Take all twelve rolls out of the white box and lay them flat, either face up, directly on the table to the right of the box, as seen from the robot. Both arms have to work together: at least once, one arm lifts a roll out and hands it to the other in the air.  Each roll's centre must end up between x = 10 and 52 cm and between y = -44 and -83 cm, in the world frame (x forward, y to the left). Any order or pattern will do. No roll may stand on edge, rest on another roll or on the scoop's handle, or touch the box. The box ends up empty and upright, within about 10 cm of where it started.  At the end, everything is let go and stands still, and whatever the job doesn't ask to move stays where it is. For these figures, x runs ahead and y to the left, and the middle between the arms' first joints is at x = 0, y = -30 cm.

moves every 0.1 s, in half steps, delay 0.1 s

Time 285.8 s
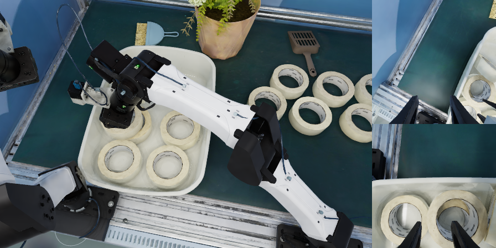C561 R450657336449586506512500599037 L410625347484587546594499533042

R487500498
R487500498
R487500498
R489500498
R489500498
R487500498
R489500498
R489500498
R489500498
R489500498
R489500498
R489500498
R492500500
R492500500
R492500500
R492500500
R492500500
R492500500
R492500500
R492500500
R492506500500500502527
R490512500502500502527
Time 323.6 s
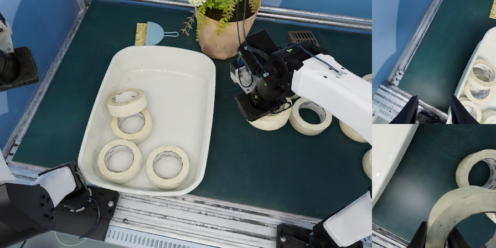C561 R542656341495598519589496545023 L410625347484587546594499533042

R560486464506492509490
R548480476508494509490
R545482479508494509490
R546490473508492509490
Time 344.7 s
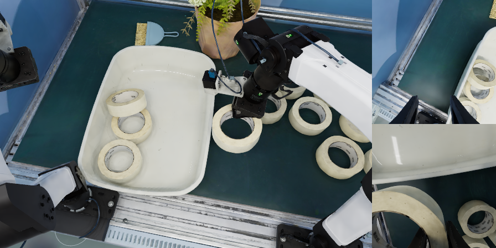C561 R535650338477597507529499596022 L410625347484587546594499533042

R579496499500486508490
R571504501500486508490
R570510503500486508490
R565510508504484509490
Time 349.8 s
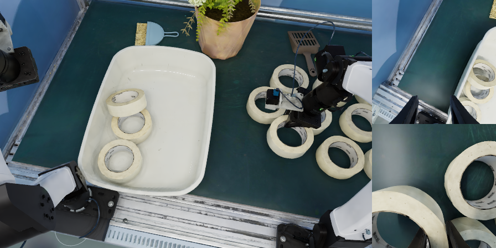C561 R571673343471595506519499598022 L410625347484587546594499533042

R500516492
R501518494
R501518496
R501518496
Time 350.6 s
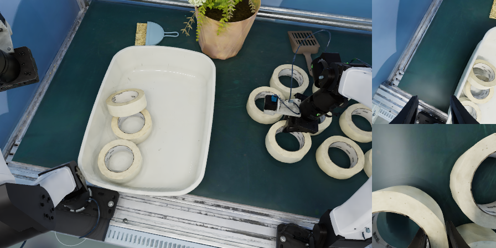C561 R571679342471595505519500598022 L410625347484587546594499533042

R500518498
R500518498
R500518498
R500518498
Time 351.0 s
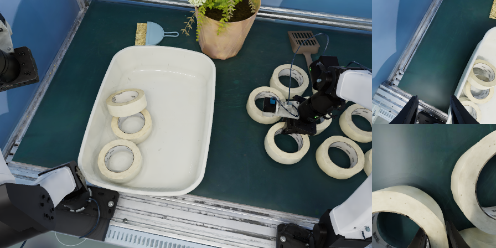C561 R571682343471595505519500598022 L410625347484587546594499533042

R499520496
R499520496
R499520496
R500518498
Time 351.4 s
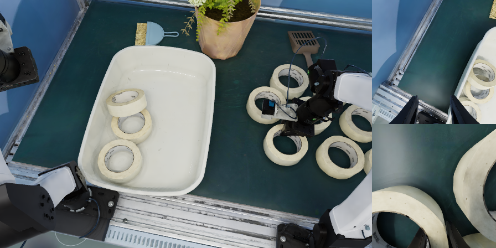C561 R571684342470595505519500598022 L410625347484587546594499533042

R499520496
R499524494
R500500500500500500490
R500500500500500500490
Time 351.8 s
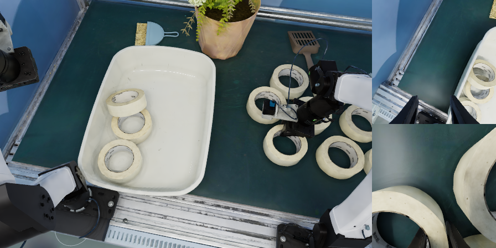C561 R571684342469595506520501598022 L410625347484587546594499533042

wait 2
R500500500500500500517
R500500500500500500517
R500500500500500500514
hold
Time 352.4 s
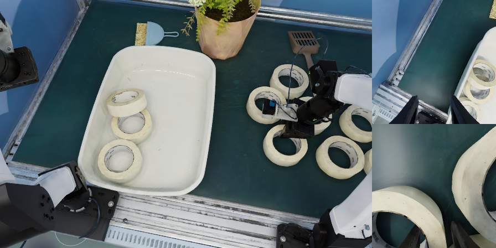C561 R571684343469595507520499598037 L410625347484587546594499533042

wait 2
R500496498
R500490500
R500466500
R500444502
R499418506
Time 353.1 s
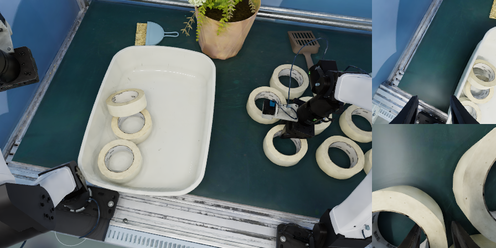C561 R571683342469595505520501598037 L410625347484587546594499533042

R497400507
R477400506499506496500
R456410504493512495500
R434434505488520492500
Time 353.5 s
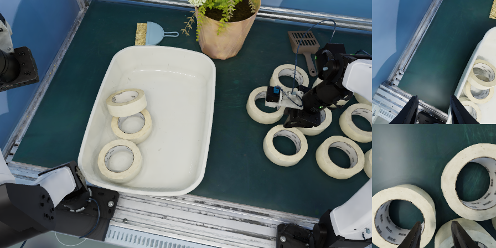C561 R569671346469595508520499598037 L410625347484587546594499533042

R427450504488526488500
R432462507487530486500
R432468509489534486500
R432474509491536485500
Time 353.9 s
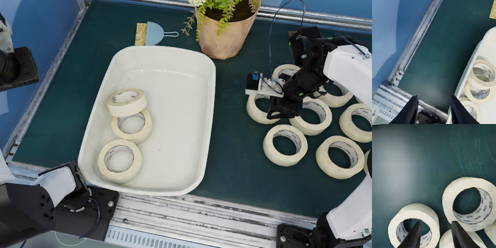C561 R554662348474596506527502596037 L410625347484587546594499533042

R430478505493538485500
R452484505496530489500
R452482507498532490500
R448482504498532490500
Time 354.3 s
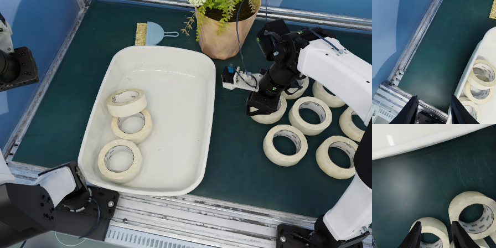C561 R542660347478598505538504592037 L410625347484587546594499533042

R434476506500534490500
R442480505502526491500
R444482505503528493500
R442486505503530493500
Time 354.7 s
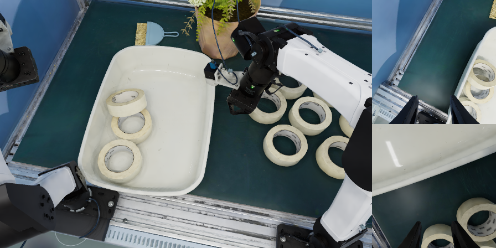C561 R531657346482598506548503588037 L410625347484587546594499533042

R429484510505530493500
R443486509505524493500
R443490509505524495500
R443492509505526495500
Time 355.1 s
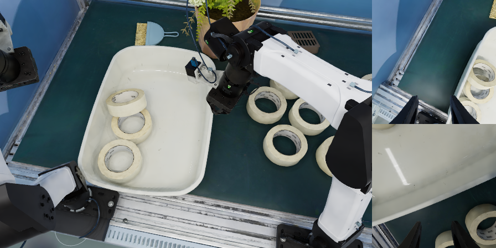C561 R519656345484598508555502583037 L410625347484587546594499533042

R427494512507528495500
R441496509507522497500
R438498504507522497500
R437498502508524498500
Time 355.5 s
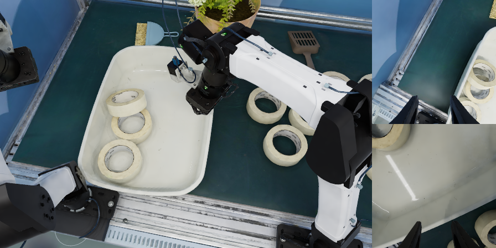C561 R509656345486599510561501579037 L410625347484587546594499533042

R424494506510526500500
R440496503508520498500
R440500497508520498500
R440500493508524500500
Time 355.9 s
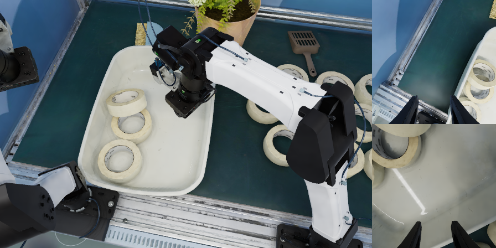C561 R496656343487598513568500574037 L410625347484587546594499533042

R427502492510526500500
R440500493510520500500
R439502489511520502500
R442504487511522502500
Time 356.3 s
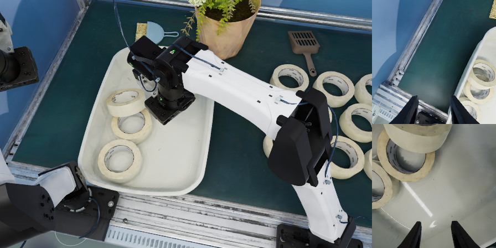C561 R485657339487598515573499569037 L410625347484587546594499533042

R430502483511524504500
R443502489511520502500
R444506482511520502500
R447508480511522502500
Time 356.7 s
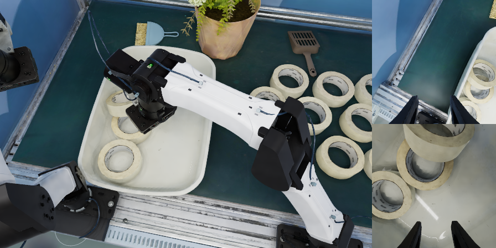C561 R475659334486597518577500563037 L410625347484587546594499533042

R443508480511522504500
R452506483511520504500
R463512489509518502500
R473514497511516502500
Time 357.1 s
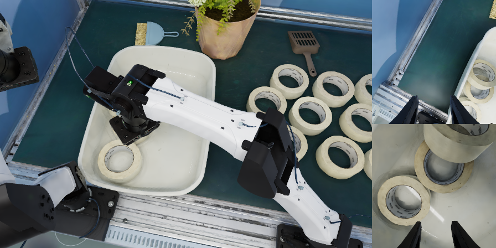C561 R467661328486597520581500558037 L410625347484587546594499533042

R476516505511514502500
R478514504511512504500
R477514506511510504500
R479514506511508504500
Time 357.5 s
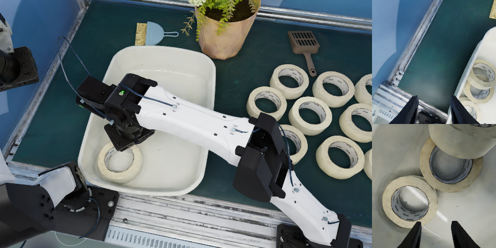C561 R465663326486597521584500555037 L410625347484587546594499533042

R483516509511508502500
R488522512510506500500
R492526514510506500500
R492524514510504500500
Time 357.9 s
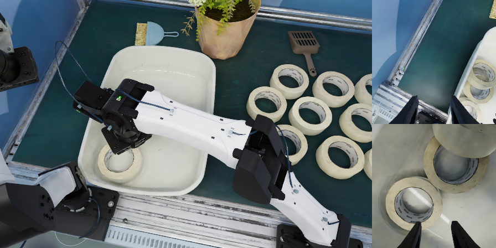C561 R464665325486597522585501553037 L410625347484587546594499533042

R492516514510504500500
R489500516511504502500
R489496516511504502500
R490496514511504502500
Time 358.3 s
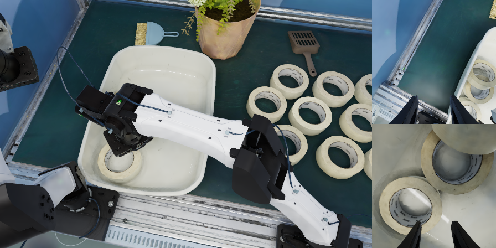C561 R464667325487597521585500553037 L410625347484587546594499533042

R490498514511504502500
R490496514511504502500
R491496516511502502500
R491496516511502502500
R491496516511502502500
R491498516511502502500
R491498516511502502500
R490498512509502502500
R494498509506502501500
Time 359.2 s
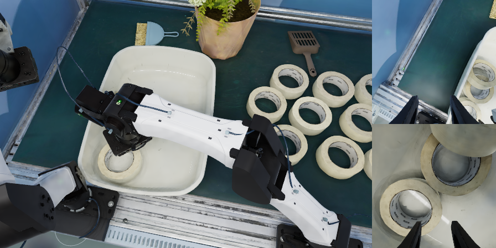C561 R464667326486596523585500553037 L410625347484587546594499533042

R494498509506502501500
R494498509506502501500
R494498509506502501500
R494498509506502501500
R494500509506502501500
R493498507
R493498505
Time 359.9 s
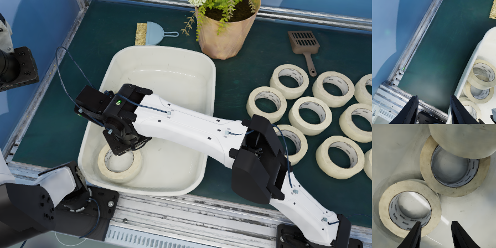C561 R464667326487596524585499552037 L410625347484587546594499533042

R493496505
R495496505
R495498505
R495498505
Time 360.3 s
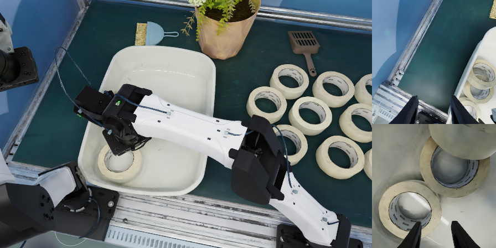C561 R463667326487596525585498552037 L410625347484587546594499533042

R495498505
R495504505502502502524
R495508505502500502524
R495522505505500503513
R497538505
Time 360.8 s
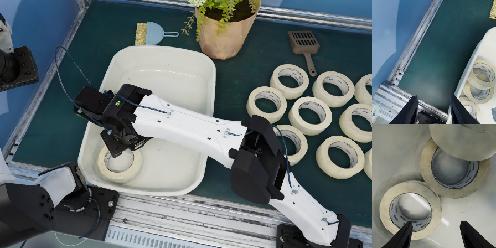C561 R463668327486596525585499552060 L410625347484587546594499533042

R500548502505500503500
R495536505505500507500
R491524508506500511500
R485508509507500513500
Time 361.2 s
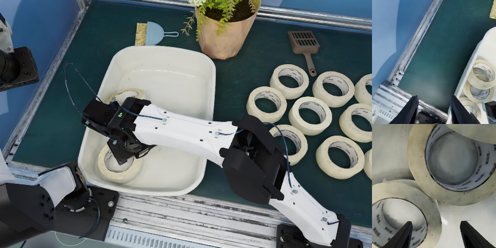C561 R465679326489597524585496552060 L410625347484587546594499533042

R485498509507500513500
R485492509506500511500
R489492508506500509500
R493494505505500507500
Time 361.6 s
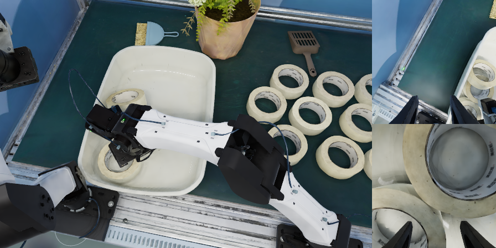C561 R463683327486596525585498552060 L410625347484587546594499533042

R497500505505500505500
R499496504
R496496503
R496496503
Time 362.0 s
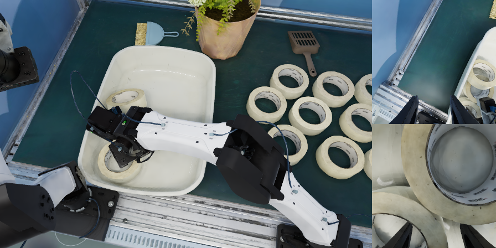C561 R463685327486596526585499552060 L410625347484587546594499533042

R498494502
R500494502
R500492502
R502492502
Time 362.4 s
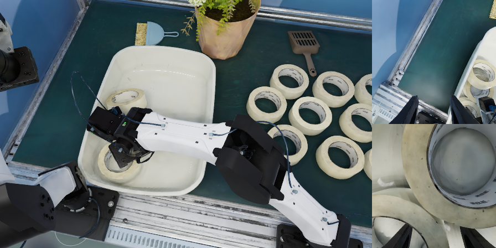C561 R463685327485595526585499552060 L410625347484587546594499533042

R500490502
R500490502
R500490502
R502490502
R502490502
R502490500
R500488502
R498486502
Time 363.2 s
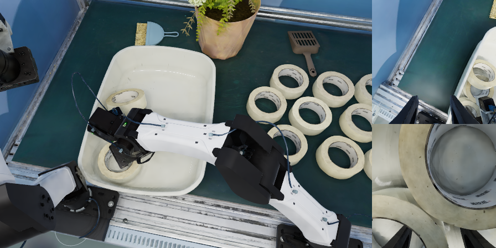C561 R463686327485595527585499552060 L410625347484587546594500533042

R500486500
R500486500
R500486500
R500486502
R500486502
R498486500
R498486500
R498486500
R498486502
R498486502
R498486502
R498486502
R498486502
R498486502500500502460 L500500500500500500521
R498486502500500502460 L500500500500500500521
R498486500500500502460 L500500500500500500512
R498486502500500502476
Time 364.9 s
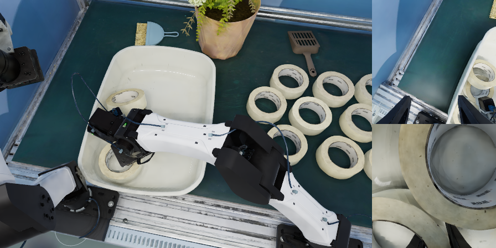C561 R463686327486595526585499552024 L410625347484587546594499533063

R498486502501500504477
R498486502501500504477
R498486502
R498486502
R498486502
R498486502
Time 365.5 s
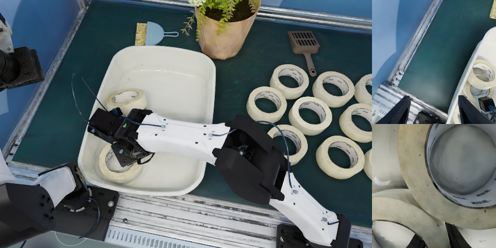C561 R463686327485595527585499552024 L410625347484587546594500533063

R496476503 L505502507498502498500
R496468503 L511504514497506496500
R494442503 L527510536490514492500
R494416503 L541512553487522486500
